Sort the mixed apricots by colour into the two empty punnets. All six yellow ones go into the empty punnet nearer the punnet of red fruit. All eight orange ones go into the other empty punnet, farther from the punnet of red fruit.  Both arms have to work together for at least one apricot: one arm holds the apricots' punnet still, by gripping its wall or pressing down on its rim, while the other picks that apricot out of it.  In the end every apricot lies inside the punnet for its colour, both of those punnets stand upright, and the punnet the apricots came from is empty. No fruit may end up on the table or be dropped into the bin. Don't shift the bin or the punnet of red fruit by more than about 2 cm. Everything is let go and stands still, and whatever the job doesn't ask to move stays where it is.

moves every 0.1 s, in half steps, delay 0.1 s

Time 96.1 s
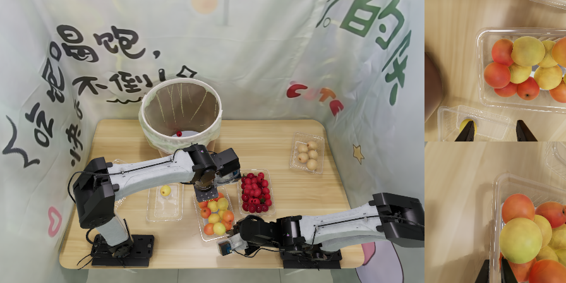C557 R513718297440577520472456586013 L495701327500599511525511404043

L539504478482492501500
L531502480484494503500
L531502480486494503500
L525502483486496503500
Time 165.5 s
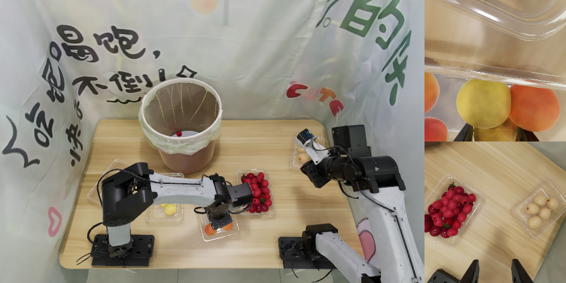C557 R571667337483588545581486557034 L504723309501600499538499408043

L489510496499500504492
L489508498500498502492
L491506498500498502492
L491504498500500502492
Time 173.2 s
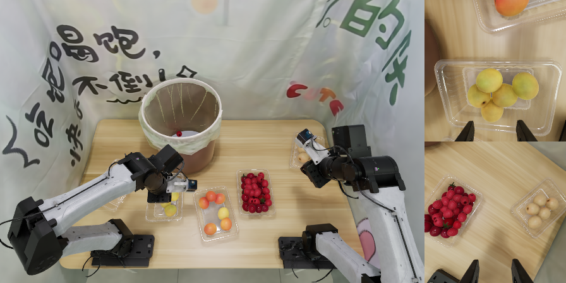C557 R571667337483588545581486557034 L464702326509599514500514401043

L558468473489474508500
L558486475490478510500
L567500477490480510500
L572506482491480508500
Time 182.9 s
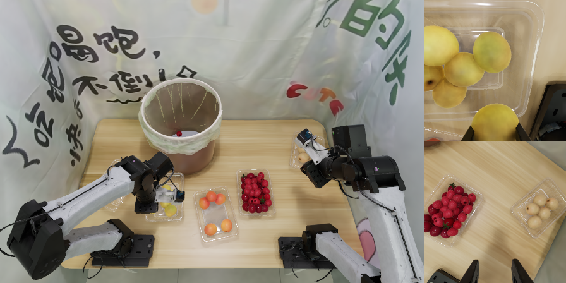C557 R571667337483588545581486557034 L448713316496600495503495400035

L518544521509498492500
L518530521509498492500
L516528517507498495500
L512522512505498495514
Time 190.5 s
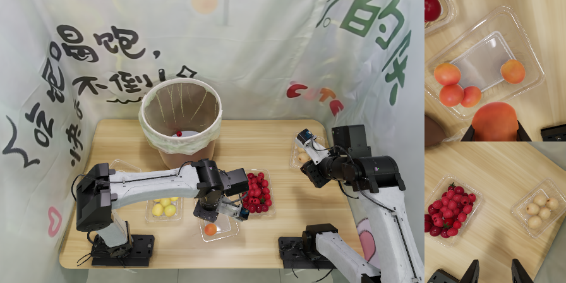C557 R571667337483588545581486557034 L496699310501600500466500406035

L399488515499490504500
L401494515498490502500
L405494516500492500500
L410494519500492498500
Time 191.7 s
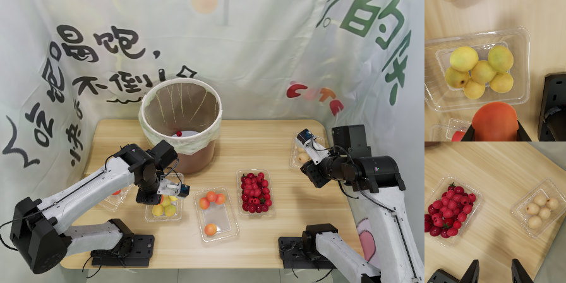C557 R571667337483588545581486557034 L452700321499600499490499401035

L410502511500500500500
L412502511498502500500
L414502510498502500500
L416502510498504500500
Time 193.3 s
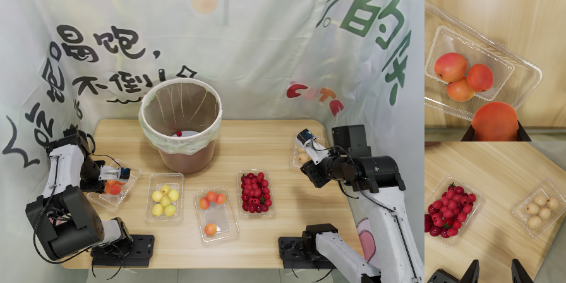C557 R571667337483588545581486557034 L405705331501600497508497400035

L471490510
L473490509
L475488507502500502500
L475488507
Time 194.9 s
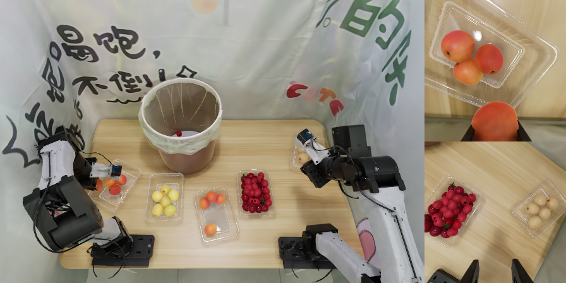C557 R571667337483588545581486557034 L399705333500600498508498400035

hold
hold
hold
hold
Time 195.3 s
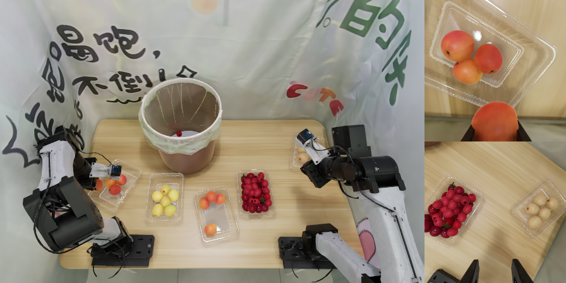C557 R571667337483588545581486557034 L399704333500600498508498400035

hold
L501526504
L502552510
L502578510
L502594508
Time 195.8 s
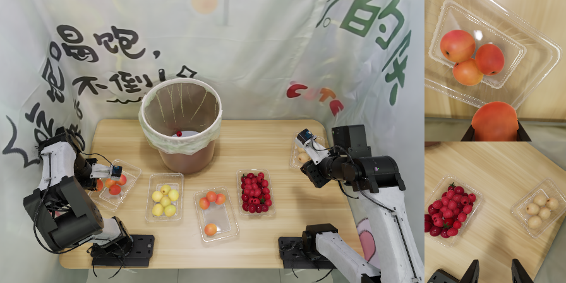C557 R571667337483588545581486557034 L399707333500600499508499400035

L498576511
L496552513
L497538515505498503500
L500540508
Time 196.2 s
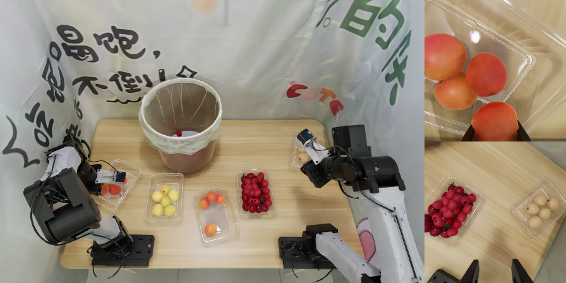C557 R571667337483588545581486557034 L398716334500600498508498400035

L504536501500498500514
L504528501498500500509
L504518501
L506516499
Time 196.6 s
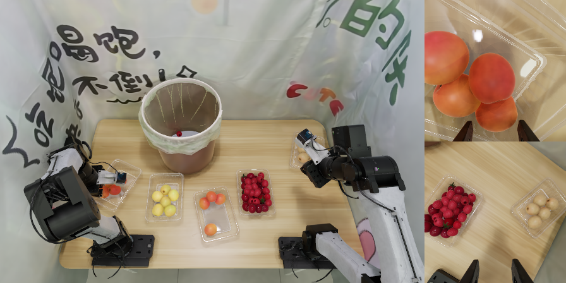C557 R571667337483588545581486557034 L398719335499600500508500400045

L507516497
L507516497
L506514497
L507464495
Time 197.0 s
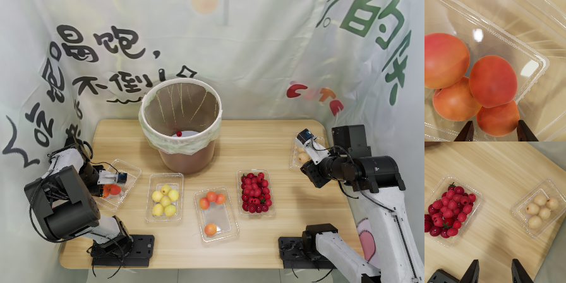C557 R571667337483588545581486557034 L398720335499600499508499400044

L509414496
L527394491502492500500
L546394483502486500500
L585412457495476497500
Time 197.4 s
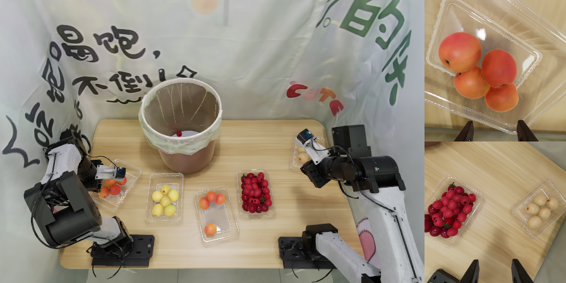C557 R571667337483588545581486557034 L399710336498600502509502400044

L611416444493468493500
L608430447493464495500
L594444449495460495500
L582472452493460495500
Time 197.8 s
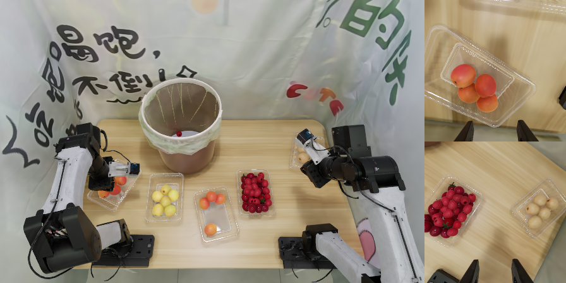C557 R571667337483588545581486557034 L416699331498600502516502401044

L581488456493460497500
L582496460498462498500
L580502458498460498500
L576504461498458498500
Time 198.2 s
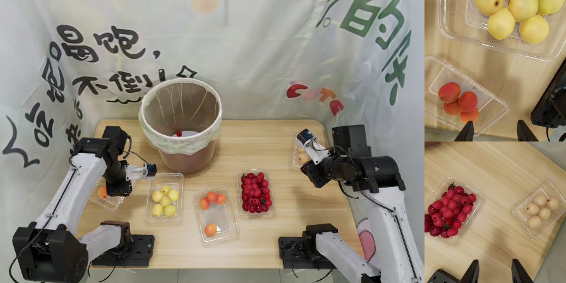C557 R571667337483588545581486557034 L431697326499600500527500404044

L575504465500458498500
L577504467500458498500
L577504469500458498500
L578504473502456498500
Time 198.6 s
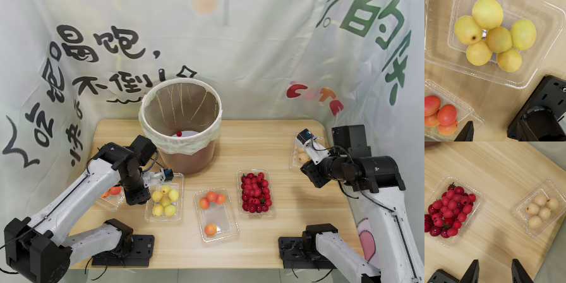C557 R571667337483588545581486557034 L444698319499600499537499407044

L581506478502456498500
L584506480503458495500
L588502483505458495500
L593498486507460493500
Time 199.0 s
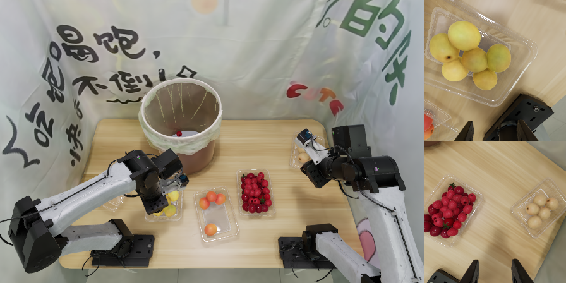C557 R571667337483588545581486557034 L456701313495600497548499412044

L597494487506460491500
L597494487506460491500
L599496485506462489500
L599496483504464489500
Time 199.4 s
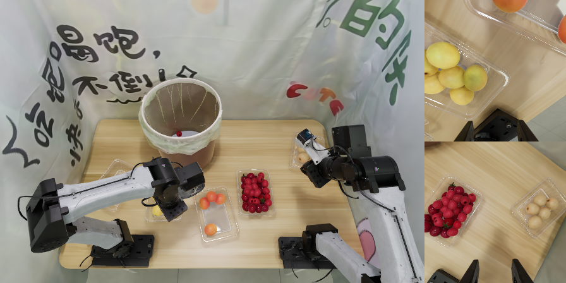C557 R571667337483588545581486557034 L470702309495600498560501420044

L599496483504466489500
L597496483502466491500
L588494483502470491500
L571494488502474491500
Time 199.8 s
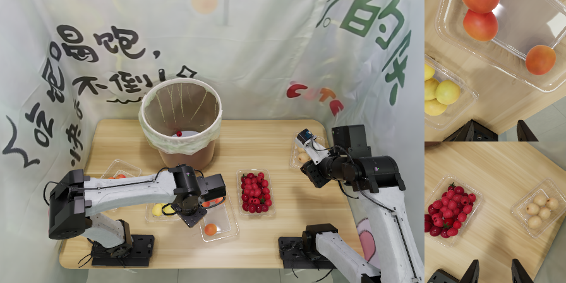C557 R571667337483588545581486557034 L484703305496600499570502428044

L559492491502478491500
L551492492503482493500
L548492493501486494500
L542492494501488494500
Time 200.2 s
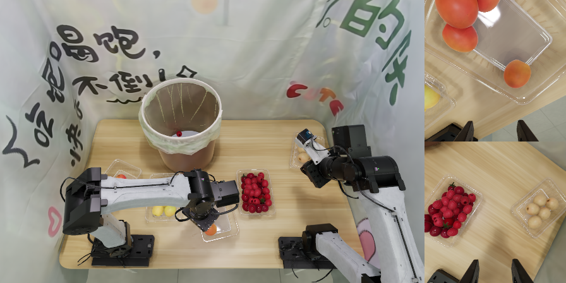C557 R571667337483588545581486557034 L492704303497600498576501435044

L534492497501490494500
L532492496501492494500
L528492497501494494500
L528492497501496496500
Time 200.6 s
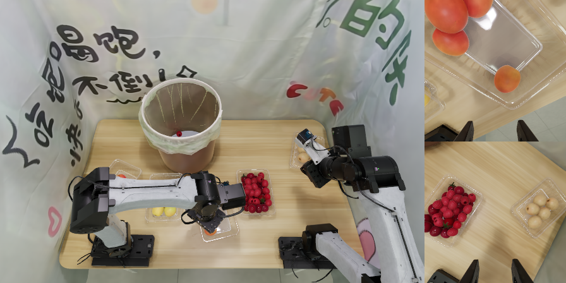C557 R571667337483588545581486557034 L496705302497600499579501438044

L528492499
L528492499
L520492500
L516490501
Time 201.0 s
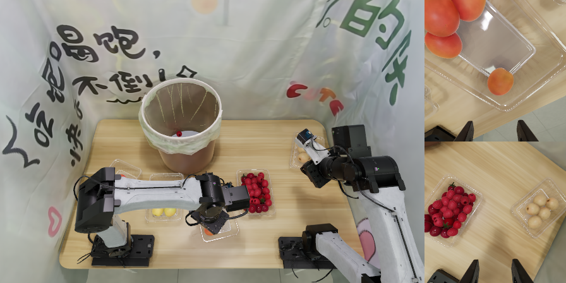C557 R571667337483588545581486557034 L498705301497600499579501439044

L515490501
L513490502
L513490502
L511492502
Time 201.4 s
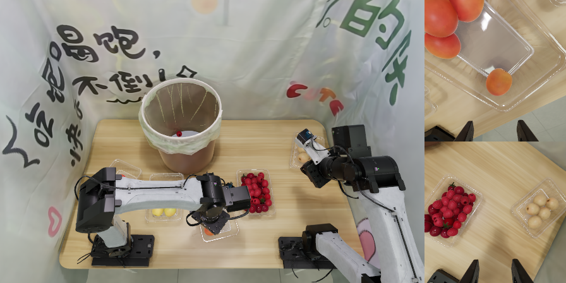C557 R571667337483588545581486557034 L499705301498600499580501440044

L509492502
L504496501
hold
hold
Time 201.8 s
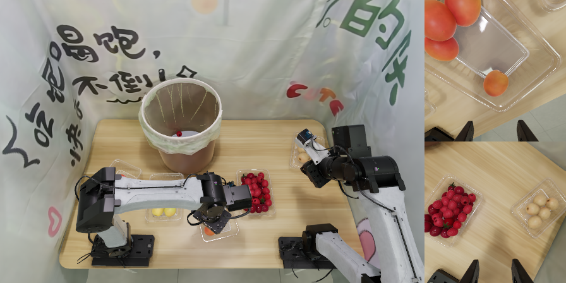C557 R571667337483588545581486557034 L500704301499600499580500440044

hold
hold
L500526500
L498554500
L498578500
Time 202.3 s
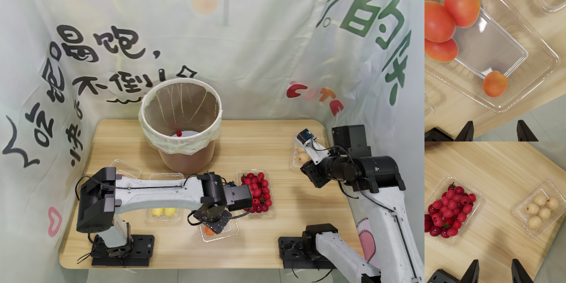C557 R571667337483588545581486557034 L500705301500600499580500440044

L498590500
L504582501
L511574502501500494500
L511556502500500492500
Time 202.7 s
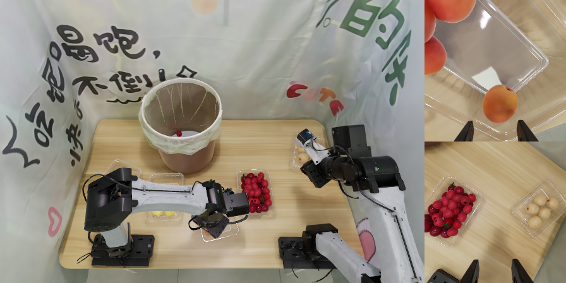C557 R571667337483588545581486557034 L499717301496600498580502440044

L509544502501500494500
L506528501501500494495
L502518502499500496495
L498512500500500498492
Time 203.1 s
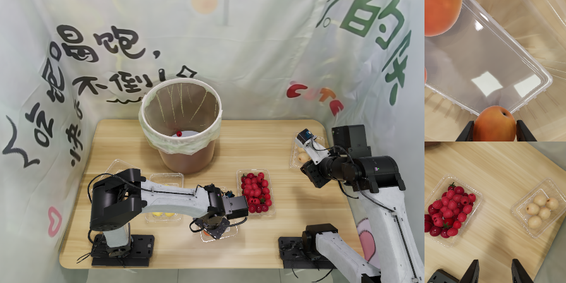C557 R571667337483588545581486557034 L500723301499600499580500440041

L496510499500500500492
L494510499500500500492
L492510500500500502492
L492508500498500502495
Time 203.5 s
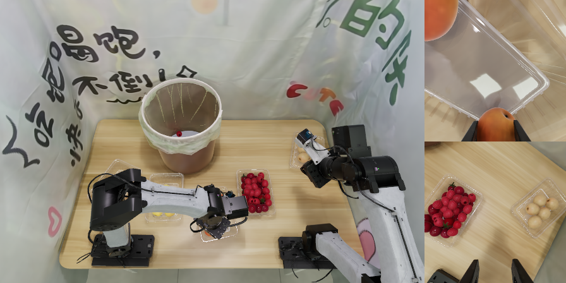C557 R571667337483588545581486557034 L501723301501600499580499440034

L492506500498500502495
L496492503498500502506
L501478504
L499438506
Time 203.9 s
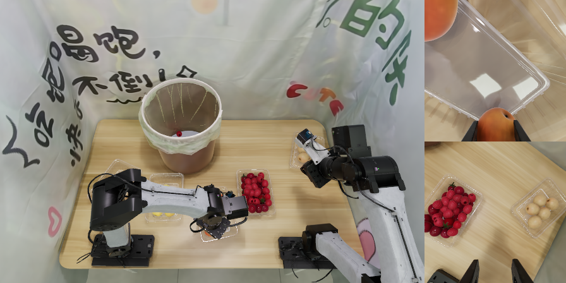C557 R571667337483588545581486557034 L501723301501600499580499440034

L495396507
L476384511500486500500
L448388516502470498500
L422408517500454502500
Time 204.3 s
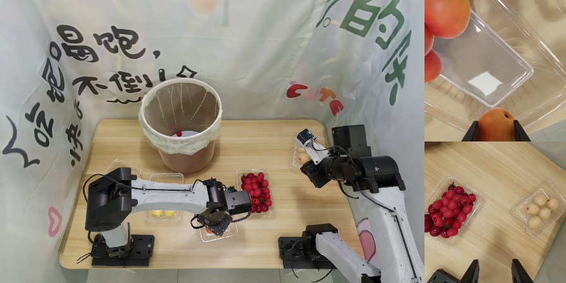C557 R571667337483588545581486557034 L501713302501600499581499441034

L414424519499446504500
L410438519499444504500
L406444520499444504500
L404456521499442504500
